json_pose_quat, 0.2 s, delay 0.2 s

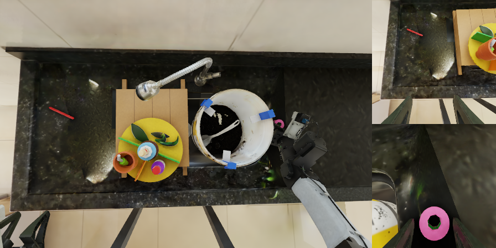R 506 -422 21, 67 -20 -71, -29 -96 0, 57. L 288 309 262, 57 -1 -82, -1 -100 0, 60. Camera 459 -10 692, 8 -7 -99, -1 -100 6
{"right": {"position": [0.506, -0.422, 0.021], "rotation": [0.053, 0.916, -0.136, 0.374], "gripper": 0.057}, "left": {"position": [0.288, 0.309, 0.262], "rotation": [0.001, 0.955, -0.007, 0.298], "gripper": 0.060}}

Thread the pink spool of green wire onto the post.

{"right": {"position": [0.510, -0.424, 0.017], "rotation": [0.053, 0.916, -0.137, 0.374]}, "left": {"position": [0.289, 0.309, 0.262], "rotation": [0.002, 0.955, -0.007, 0.298]}}
